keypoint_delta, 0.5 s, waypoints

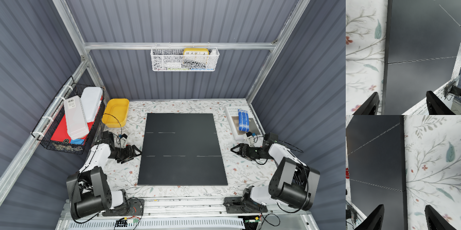R 367 802 377, -58 72 39, 76 64 -5, 56. L -204 799 350, 57 78 25, 78 -61 12, 66. Camera 887, 0 78 63, 100 -1 0

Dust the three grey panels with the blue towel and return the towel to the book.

R515479557549517559596490556 L504474533470548485426518472
